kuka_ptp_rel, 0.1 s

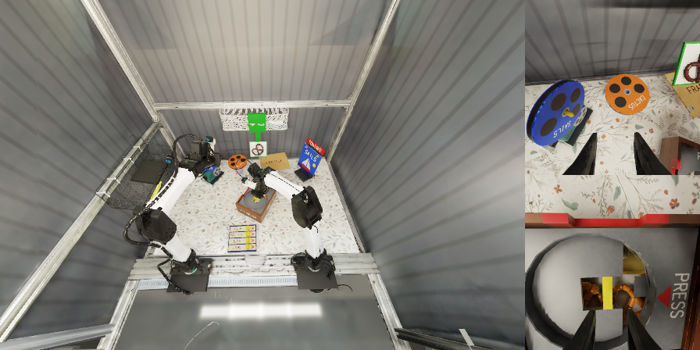R joints 36 116 98 -57 -3 -24, 353 -29 116, 16 20 -97, 87 -50 4, 30. L joints -14 98 94 -31 -3 -6, 491 190 300, 81 -16 -56, -16 -99 6, 33. Camera -135 -67 901, 63 1 -78, -2 -100 -2

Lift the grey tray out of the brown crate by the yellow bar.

R: PTP_REL {A1 -0.01, A2 0.02, A3 0.06, A4 -0.05, A5 -0.01, A6 -0.02}
R: GRIP(30.0)
L: PTP_REL {A1 -2.72, A2 0.49, A3 0.89, A4 -1.12, A5 -4.34, A6 -3.03}
L: GRIP(33.6)
